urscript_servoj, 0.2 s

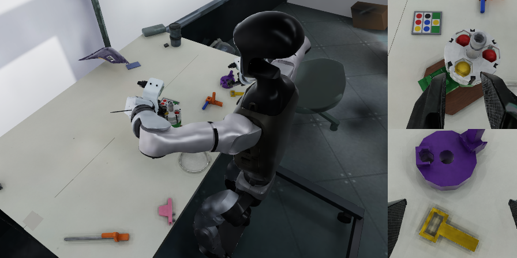R joints -5 -91 51 -12 112 -15 -33, 216 -370 60, 53 -40 -75, -55 -83 5, 83. L joints -106 70 -107 -3 -78 14 -40, 304 54 208, 14 -70 -70, -98 -20 0, 27. Camera -109 506 825, 34 -54 -77, -84 -53 0
servoj([-0.0805, -1.5904, 0.8981, -0.2080, 1.9584, -0.2696, -0.5724]) # right
rq_move(1) # right
servoj([-1.8568, 1.2230, -1.8672, -0.0499, -1.3658, 0.2377, -0.6930]) # left
rq_move(172) # left

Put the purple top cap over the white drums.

servoj([-0.1409, -1.5020, 0.8705, -0.2167, 1.9455, -0.3149, -0.7403]) # right
rq_move(0) # right
rq_move(173) # left
